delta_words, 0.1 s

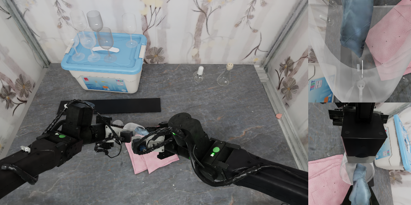R -20 547 272, -67 52 53, 4 -68 73, 21. L -117 603 316, 61 64 48, -5 63 -78, 6. Camera 712, -1 81 58, 100 1 0

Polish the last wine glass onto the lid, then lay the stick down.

R right 14 down 4 away 13 tipnear 9 cw 11 tipleft 7 close 21 L left 1 down 2 near 2 tipnear 1 close 6
